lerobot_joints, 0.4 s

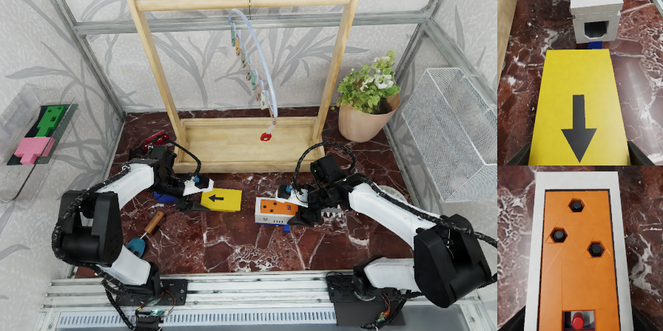R joints 24 74 41 -36 -32 -53, 209 -114 92, 8 61 -79, 99 -11 1, 72. L joints -5 90 52 -46 50 89, 256 147 101, -1 -77 -64, -99 10 -10, 69. Camera -145 2 867, 56 1 -83, -2 -100 -3
{"right_j1.pos": 24.5, "right_j2.pos": 73.9, "right_j3.pos": 41.1, "right_j4.pos": -35.5, "right_j5.pos": -31.7, "right_j6.pos": -53.3, "right_grip.pos": 78, "left_j1.pos": -5.4, "left_j2.pos": 89.9, "left_j3.pos": 52.0, "left_j4.pos": -45.5, "left_j5.pos": 50.2, "left_j6.pos": 89.0, "left_grip.pos": 75}

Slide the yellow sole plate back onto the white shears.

{"right_j1.pos": 24.5, "right_j2.pos": 73.9, "right_j3.pos": 41.1, "right_j4.pos": -35.5, "right_j5.pos": -31.7, "right_j6.pos": -53.3, "right_grip.pos": 34, "left_j1.pos": -8.0, "left_j2.pos": 88.7, "left_j3.pos": 51.7, "left_j4.pos": -50.0, "left_j5.pos": 54.5, "left_j6.pos": 86.1, "left_grip.pos": 69}
